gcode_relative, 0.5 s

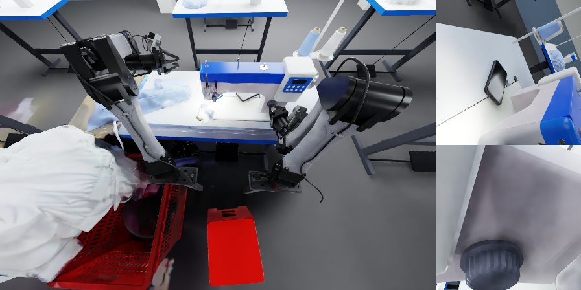R 335 -229 69, 95 22 -22, -12 -38 -92, 52. L 478 240 211, 41 -88 -23, -37 -40 84, 42. Camera -84 -2 561, 40 6 -91, 7 -100 -3

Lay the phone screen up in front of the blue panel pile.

T1 G91 G1 X-21.8 Y-10.3 Z5.2 A-9.5 B7.0 C-1.4 S52.2
T2 G91 G1 X0.0 Y0.0 Z0.0 A0.0 B0.0 C0.0 S42.0
